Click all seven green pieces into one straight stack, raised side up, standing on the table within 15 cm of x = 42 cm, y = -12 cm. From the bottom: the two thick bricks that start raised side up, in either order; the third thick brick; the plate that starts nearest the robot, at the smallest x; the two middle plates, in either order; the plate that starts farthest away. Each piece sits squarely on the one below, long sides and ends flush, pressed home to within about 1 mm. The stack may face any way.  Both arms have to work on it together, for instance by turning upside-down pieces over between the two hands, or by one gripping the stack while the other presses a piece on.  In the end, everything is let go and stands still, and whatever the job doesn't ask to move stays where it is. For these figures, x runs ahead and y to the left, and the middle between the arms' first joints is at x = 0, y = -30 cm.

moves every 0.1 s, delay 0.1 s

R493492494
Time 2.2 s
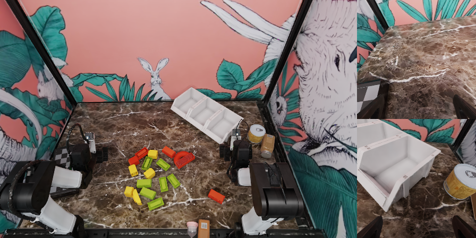C550 R560703380513547587599488491092 L394705381480544587597519513091

R487484489
R473470479499501501500
R462461471
R451467468491504504494
R448477469483507505494
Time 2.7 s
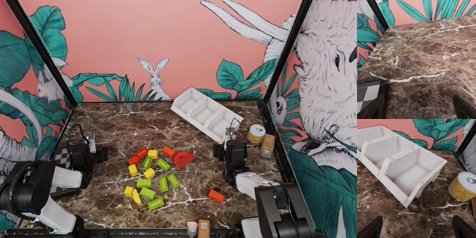C550 R545690373508545589599490497090 L394705381480544587597519513091

R444494476474510507488
R444509476469512508491
R445523478464513509486
R445530477462513509491
R443526478462513510486
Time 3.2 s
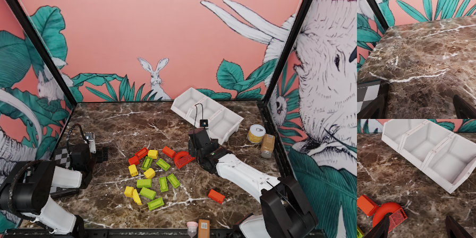C550 R515688370502571570600501495070 L394705381480544587597519513091

R439522478463512512490
R436520477463511512487
R436520475463509512492
R440519474467508510493
R445517474471507507500
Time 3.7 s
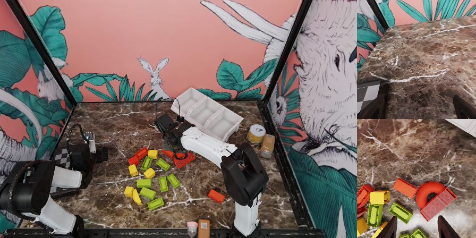C550 R486694370493592538598514484052 L394705381480544587597519513091

R452514475476505505500
R456511477480504503500
R461512479483504502500
R463512482485504500500
R469517483487503499500
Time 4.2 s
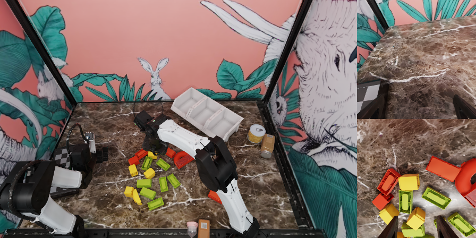C550 R465697367485597519595519477050 L394705381480544587597519513091

R474521483488503497500
R484523483490502495500
R489523485491502495500
R496516488494501495500
R501509490495501496500
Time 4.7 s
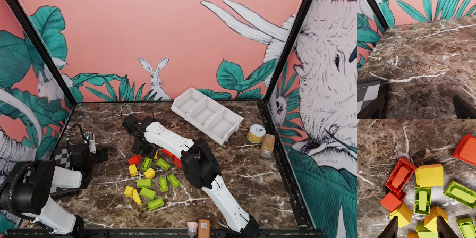C550 R456705364486598512595517474050 L394705381480544587597519513091

R503503492497501497500
R502502492497501497500
R502502493497501497500
R502502493497501497500
R502503493497500497500
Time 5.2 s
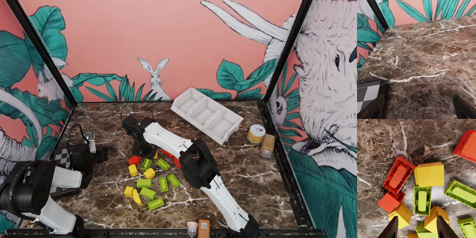C550 R456705364486598511595516474050 L394705381480544587597519513091

R503504492497500497500
R503505492497500497500
R503505492497500497500
R503505492497500497500
R503505492497500497500
R503505492497500497500
R503505493497500497500
R502505494498500497500
R501504497
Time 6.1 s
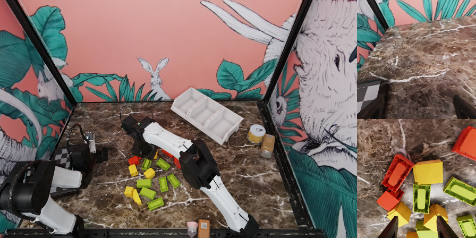C550 R457705363488599509595514474050 L394705381480544587597519513091

R501502499
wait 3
R500504499499500499500
R500509498
R499513497498500498500
R499516496497499498500
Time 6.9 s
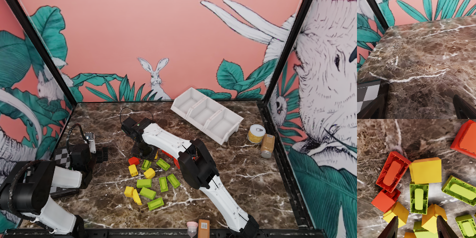C550 R457707362489599508596512473050 L394705381480544587597519513091

R499519495497499498500
R499517495497499498500
R499511497
R499508498
R499505498
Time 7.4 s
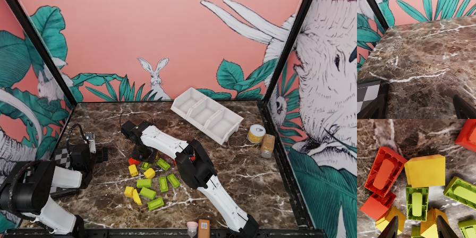C550 R457712361492600505596509474050 L394705381480544587597519513091

R499503499
R499502499
R499502499
R499502499
R499502499
R500502499
R500502500
R500502500
R500502500
R501502500
R500502500
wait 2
R499502501501500501500
R497503503
R497504502
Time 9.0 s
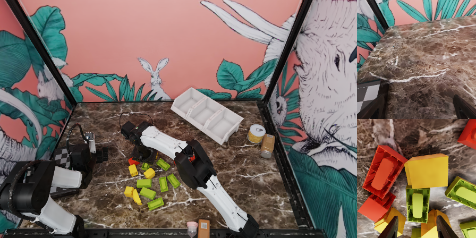C550 R456713361491599505596510474050 L394705381480544587597519513091

R497505502
R498507501
R498508501
R499509501500499500500
R501512500499499499500
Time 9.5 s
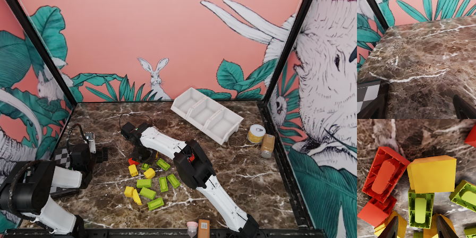C550 R455714361490599506596511474050 L394705381480544587597519513091

R502513499
R502512499498500498500
R502508499
R502505500
hold
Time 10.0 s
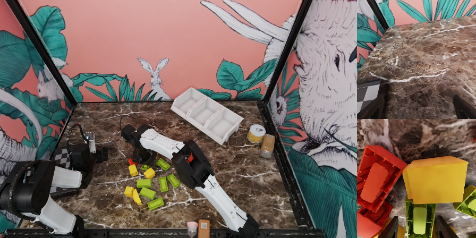C550 R455719361492600504596508474050 L394705381480544587597519513091

R501498501
R501498501
R501498501
R501498501
R501498501
R501498501
hold
R500498501
hold
R500498501
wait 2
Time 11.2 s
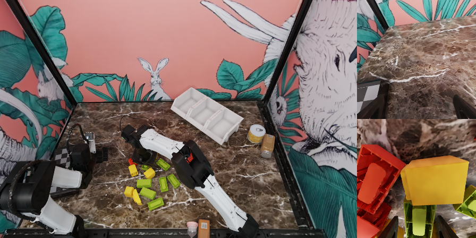C550 R455718361493600503596508474050 L394705381480544587597519513091

R500499501501500500460
R500499501501500500460
R500499501500500500470
R500499501500500500470
R500499501500500500470
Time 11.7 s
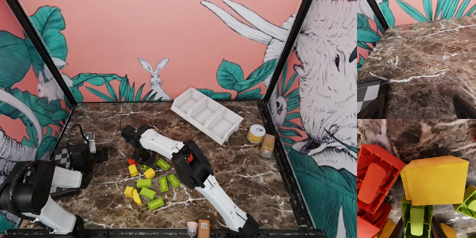C550 R455718361493600503596508474031 L394705381480544587597519513091

R499487501
R498475501501500501490
R496457501502498501490
R498446498501497501490
R505459487501483499490
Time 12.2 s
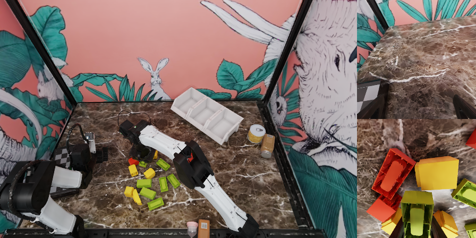C550 R453706363488599507596513474031 L394705381480544587597519513091

R514482473500470497490
R522503462499459493490
R514497464502453498490
R504485472506450506490
R501482475507449508490
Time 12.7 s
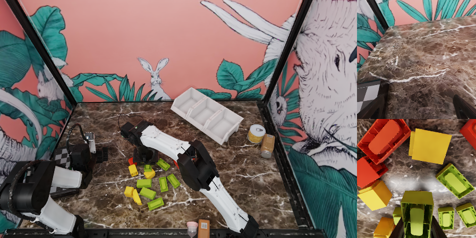C550 R461707351496600499599504516031 L394705381480544587597519513091

R502484475506449508490
R502488476506449507490
R504491474505448506490
R506491472505448506490
R505490471505448506490
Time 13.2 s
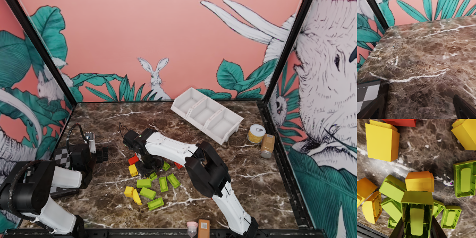C550 R466706340494600497572507569031 L394705381480544587597519513091

R506490471505448506490
R505491471504448506490
R507492471504448506490
R508493470503449506490
R508493469503449505490
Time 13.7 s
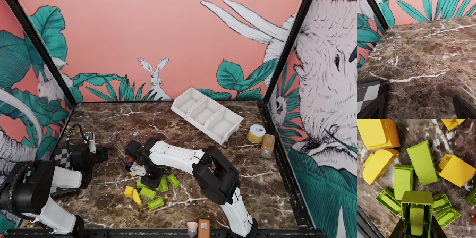C550 R471706329495600495520506598031 L394705381480544587597519513091

R508493470503450505490
R508494471503451505490
R504504475501461503490
R499514480500471502490
R494517486500482502490
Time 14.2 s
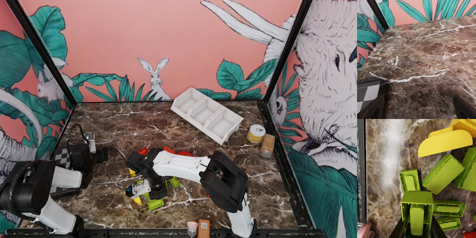C550 R474707319497600494469505595031 L394705381480544587597519513091

R494519489499490501490
R496515492499494500490
R498511494499497500490
R501507494
R502506495
